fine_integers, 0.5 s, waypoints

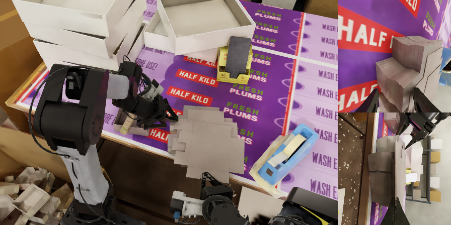R 189 13 78, 81 52 -25, 26 7 96, 1. L 334 171 56, 29 -66 -69, 21 -66 72, 49. Camera -118 1 764, 55 21 -81, 35 -94 0
18931,1273,7752,10969,18269,14776,84,33391,17075,5587,23138,3998,2437,4895

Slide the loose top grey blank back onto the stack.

18942,1299,7775,10966,18262,14784,14,35444,19653,5426,23577,4553,3023,4892
